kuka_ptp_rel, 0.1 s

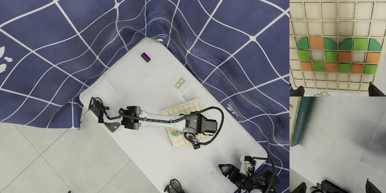R joints -17 97 81 -87 -23 -28, 261 -319 150, -9 44 -90, 13 -89 -44, 73. L joints -50 127 129 -88 1 65, 280 -30 162, 4 -7 -100, -91 42 -6, 78. Camera 130 115 1234, 9 10 -99, 72 -69 0

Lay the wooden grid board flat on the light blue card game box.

R: GRIP(73.8)
L: PTP_REL {A1 0.04, A2 0.18, A3 0.86, A4 -0.59, A5 0.03, A6 0.03}
L: GRIP(78.5)
